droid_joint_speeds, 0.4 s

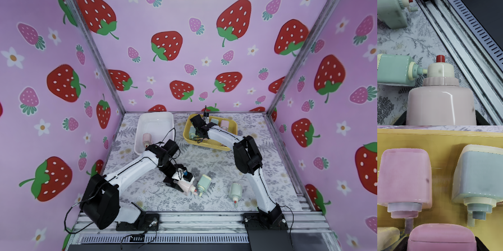R joints 35 136 112 -35 33 39, 517 -52 79, 67 -19 -72, -24 -97 3, 56. L joints -34 81 57 -63 42 85, 136 82 148, -35 -59 -73, -87 50 1, 55. Camera -115 57 889, 64 0 -77, 0 -100 -1

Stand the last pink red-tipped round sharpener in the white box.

[0.00, 0.02, -0.02, 0.04, 0.00, 0.00, 0.51, 0.35, 0.15, 0.18, -0.04, 0.00, 0.01, 0.51]
